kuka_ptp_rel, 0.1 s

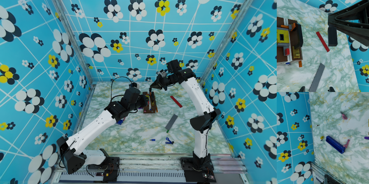R joints 24 120 140 -74 -38 45, 403 -13 326, 19 77 -61, -6 -61 -79, 4. L joints -44 74 76 -33 -3 -47, 302 35 315, 65 -55 -53, -16 -78 61, 28. Camera -118 69 883, 64 1 -77, 1 -100 -1

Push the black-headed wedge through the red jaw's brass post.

R: PTP_REL {A1 0.03, A2 -0.78, A3 -3.31, A4 2.04, A5 -0.19, A6 0.22}
R: GRIP(0.0)
L: PTP_REL {A1 0.45, A2 0.55, A3 0.22, A4 0.36, A5 0.18, A6 0.33}
L: GRIP(28.3)
